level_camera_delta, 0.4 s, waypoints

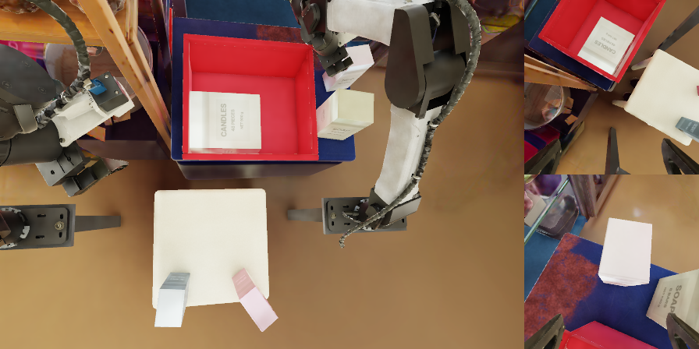R 323 666 432, 62 75 25, 40 -4 -91, 92. L -157 445 113, 42 87 26, 53 0 -85, 93. Camera 1257, 18 97 14, 98 -18 0

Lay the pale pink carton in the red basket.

R545498505508518486499 L500500500500500500500
